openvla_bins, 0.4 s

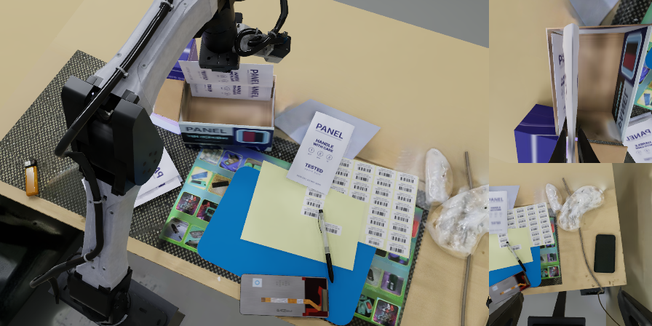R 332 147 452, 23 -3 97, 87 44 -19, 92. L -34 -182 751, 6 27 96, -8 96 -27, 9. Camera 780, 0 -40 -92

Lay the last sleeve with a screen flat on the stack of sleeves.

128 128 128 128 128 128 255 118 148 92 158 130 121 0
